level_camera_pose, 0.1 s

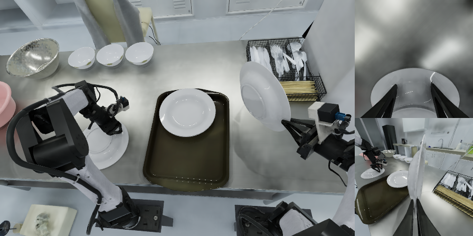R 232 492 252, -60 21 77, 79 0 61, 4. L -356 684 380, 10 99 11, 69 1 -72, 62. Camera 713, -11 86 50, 99 13 0
R558623313440521577579500561004 L411671345510599511569501428062

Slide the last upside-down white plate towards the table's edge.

R551625317432522570565474571000 L404670337509599511567502426062
